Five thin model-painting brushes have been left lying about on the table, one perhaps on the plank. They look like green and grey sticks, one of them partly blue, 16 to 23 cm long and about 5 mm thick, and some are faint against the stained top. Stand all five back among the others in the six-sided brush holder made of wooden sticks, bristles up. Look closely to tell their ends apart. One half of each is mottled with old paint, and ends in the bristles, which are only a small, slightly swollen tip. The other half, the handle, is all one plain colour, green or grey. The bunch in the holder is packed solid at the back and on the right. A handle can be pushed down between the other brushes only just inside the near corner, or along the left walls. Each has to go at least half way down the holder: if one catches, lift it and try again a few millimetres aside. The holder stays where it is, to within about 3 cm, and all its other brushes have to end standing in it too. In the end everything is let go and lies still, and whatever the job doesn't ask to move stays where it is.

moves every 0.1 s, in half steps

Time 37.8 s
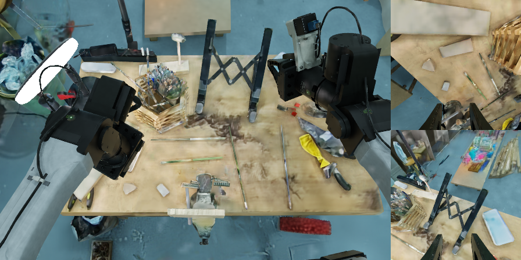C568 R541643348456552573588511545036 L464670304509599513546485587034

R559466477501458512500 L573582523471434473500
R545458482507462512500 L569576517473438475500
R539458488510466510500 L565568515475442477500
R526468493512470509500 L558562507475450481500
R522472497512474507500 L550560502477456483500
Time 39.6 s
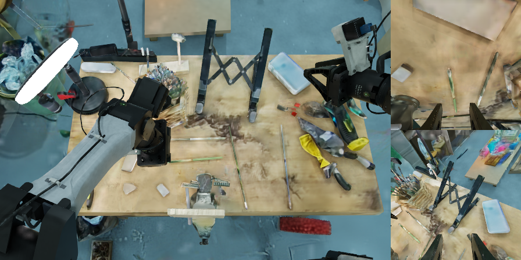C568 R557644344438550560577524560036 L480690311524597503498498600034

R496468506512494499500 L505516488494500500500
R498474504510496498500 L505514488494500500500
R498484500506496498500 L504512490494500500500
R500492500 L504508492
R500494500 L504506494
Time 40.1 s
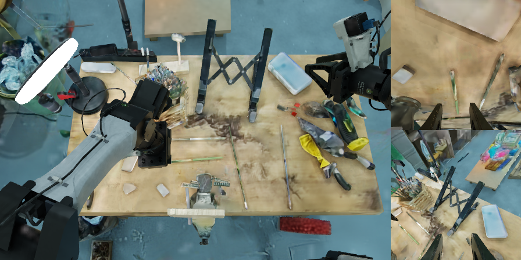C568 R556641345437548560575521562036 L481691310525597501498499600034

R500496500 L502504494
L502504496
L502504496
R500496500 L502504496
L502504496
L502504496
L502504496
L500502496
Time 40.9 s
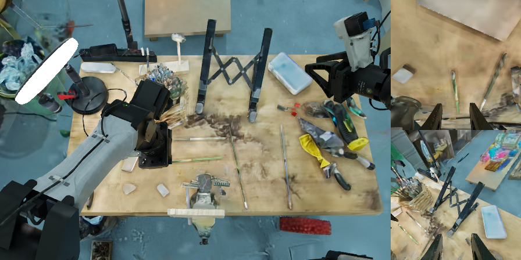C568 R556641345437548561575520563036 L481692310525597500498500600034

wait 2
L502512496
L504522492
L506532490
L507538484
L506534490498498502500
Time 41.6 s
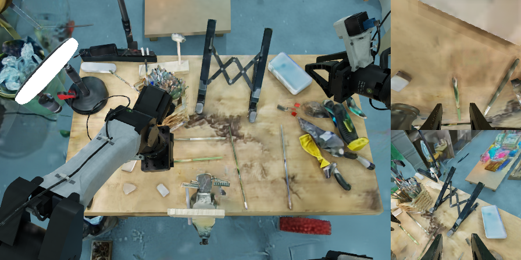C568 R556641345437548561575520563036 L482696309525597501498500600034

L504528492
L502524496
L500520496
L500518498
L500518498
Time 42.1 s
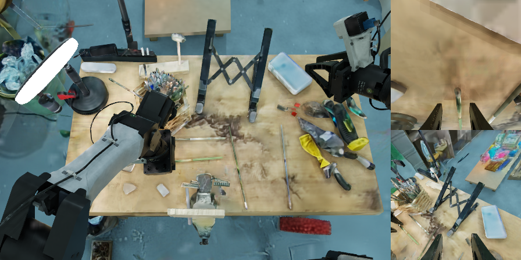C568 R556641345437548561575520563036 L483700309525597501497500600034

L500518496
L498520492
L496520492
L496522492
L494522492498500502466
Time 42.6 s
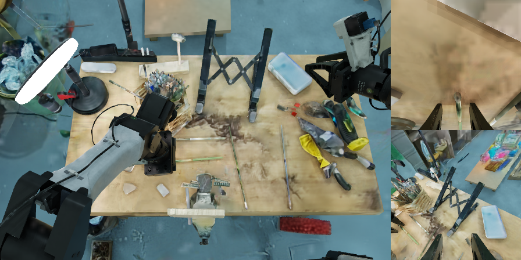C568 R556641345437548561575520563036 L483701308527596501497500600023

L492522490496500504466
L488522493498500506489
L486522493498500508500
L486522493498500508500
L486522493498500508500
L486522493498500508496
L486522493498500508496
L486522493498500508496
L486522493498500508496
L486522493498500508496
L486522493498500508496
L486522493498500508496
L486522493498500508496
L494500496498500502496
L500476500500500494496
L496452504506506494496
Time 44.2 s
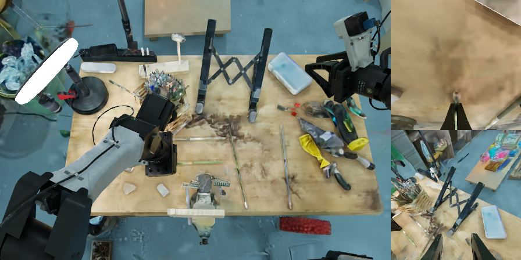C568 R556641345437548561575520563036 L484701307528596500497501600005

L491430512516510495496
L485408525534522502496
L476396539550532508496
L460396544559540521496
L448398544567546531496
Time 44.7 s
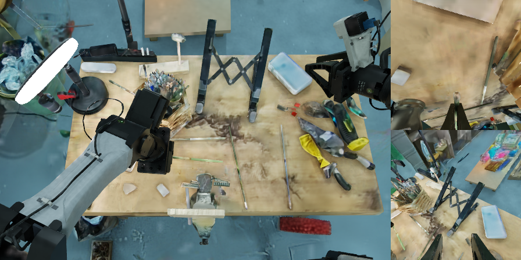C568 R556641345437548561575520563036 L482688310528595514513482598005

L442400539566550541496
L440402533566550547496
L446402534566550551496
L457398528566552553496
L471390525562554553496
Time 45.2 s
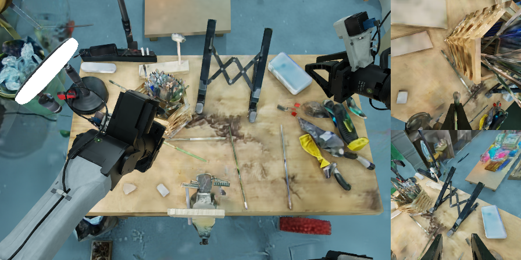C568 R556641345437548561575520563036 L475670315516588544548454575005

L477386523560554555496
L477388529558554555496
L474382537558552555496
L462384542557550557496
L452382546557546559496
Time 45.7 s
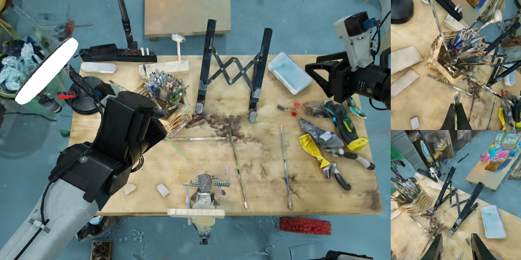C568 R556641345437548561575520563036 L473655320513575565581454537005

L448380552557544561496
L444384553555542565496
L463384560553544560496
L483380567554546554496
L513388571550548542496
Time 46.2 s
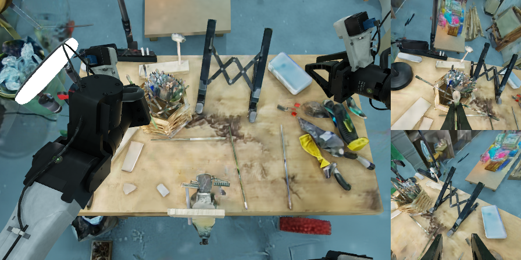C568 R556641345437548561575520563036 L468637332513554583597476501005

L535412570543548534496
L543456558533544524496
L544480546527538515496
L529498527520526511496
L514522511510516508496
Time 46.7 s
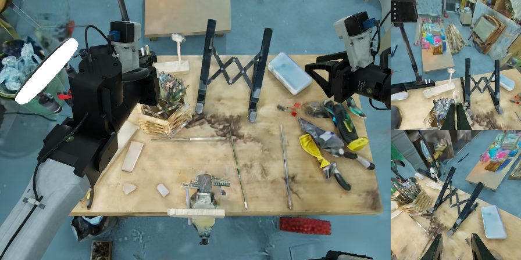C568 R556641345437548561575520563036 L477633343529540587596487474005

L502528502504508508496
L496518502504504506496
L494500504506502504496
L492492504506502504496
L492490504
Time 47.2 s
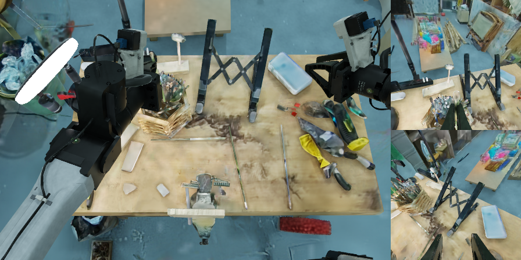C568 R556641345437548561575520563036 L478637343531540586595489471005

L490492504
L490492504
L490492504
L490490504
L490490504
L490490504
L490490504
L490490504
L490492504
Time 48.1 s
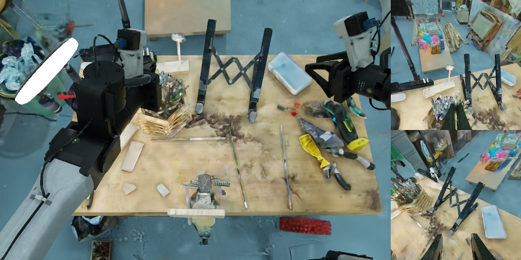C568 R556641345437548561575520563036 L477637343531540586595490471005

L492492502
L496494500
L498494500
L498494500
L498494500
L498494500
L498494500
L498494500
L498494500
L500494498
L500494498
L500494498
L500494498
L502494496502494498496
L504496492502490498496
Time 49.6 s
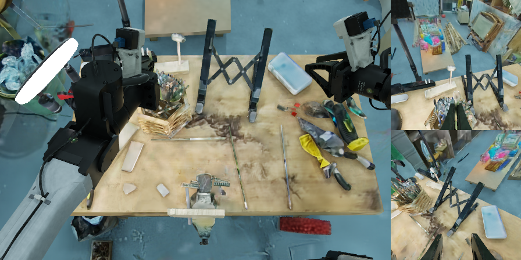C568 R556641345437548561575520563036 L477637343530539587595491471005

L505496488502480496496
L507494482502474494496
L505490480502468494496
L499490482504464492496
L495492486504466494496
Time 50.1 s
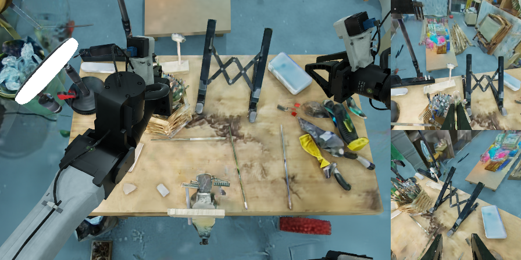C568 R556641345437548561575520563036 L480638340521539590598490482005

L489496487504468494496
L486496489504474494496
L488498491502478494496
L490494494502484496496
L492492494502488496496
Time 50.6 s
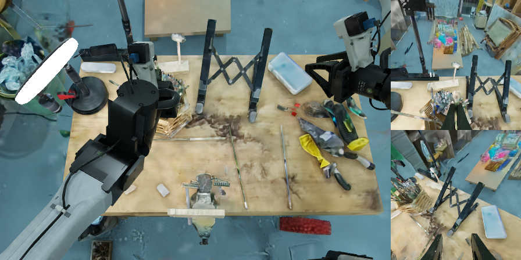C568 R556641345437548561575520563036 L480639339512538592599489492005

L494492496502492498496
L496492494502494498496
L498492494502494498496
L498492494502494498496
L498492494502494498496
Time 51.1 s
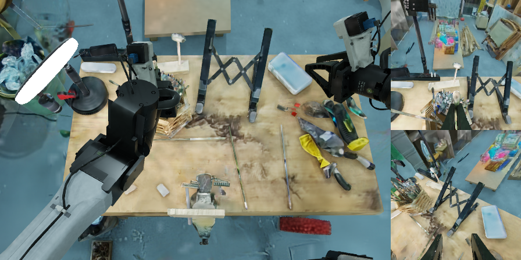C568 R556641345437548561575520563036 L479639339511538592599489493005

L498492494502494498496
L498492494502494498496
L498492496
L496494496
L498494496
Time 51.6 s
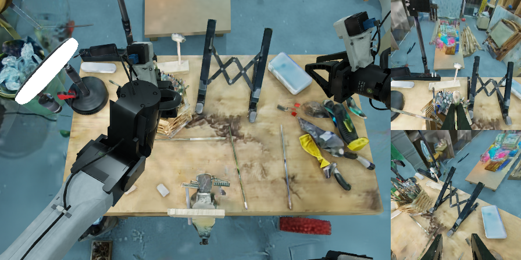C568 R556641345437548561575520563036 L479639339509538592599489494005

L498494496
L498494496
L498494496
L498494496
L500494496
L500494496
L498498498
hold
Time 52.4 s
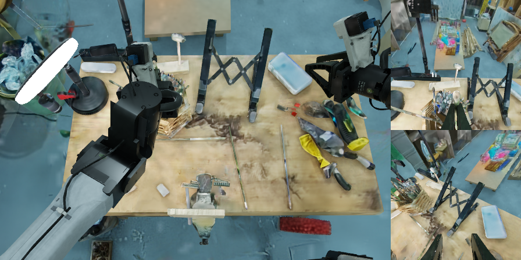C568 R556641345437548561575520563036 L479638339509537592599488495005

hold
L498504500
L498510500
L500512500
L498514500
L500516500
